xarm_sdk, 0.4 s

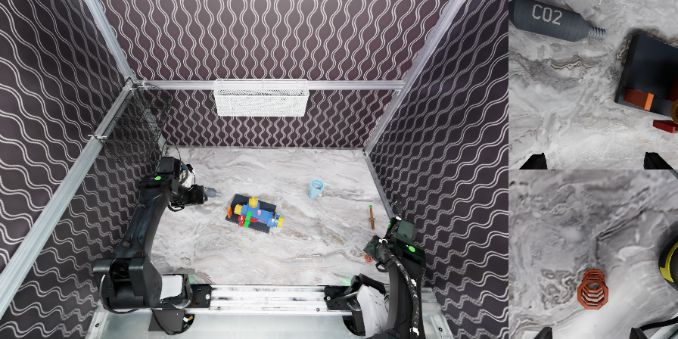R 130 -392 101, 25 -25 -94, -72 -69 0, 48. L 299 271 188, 35 -24 -91, 1 -97 26, 65. Camera -104 45 890, 62 1 -79, 1 -100 0
right.set_servo_cartesian([129.7, -391.6, 101.0, -179.8, -20.5, -46.2])
right.set_gripper_position(435)
left.set_servo_cartesian([299.2, 270.5, 188.2, 164.0, -19.4, 6.0])
left.set_gripper_position(588)

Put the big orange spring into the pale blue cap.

right.set_servo_cartesian([129.6, -389.1, 98.8, -179.7, -21.0, -45.9])
right.set_gripper_position(455)
left.set_servo_cartesian([299.0, 270.5, 188.3, 164.0, -19.5, 6.0])
left.set_gripper_position(594)
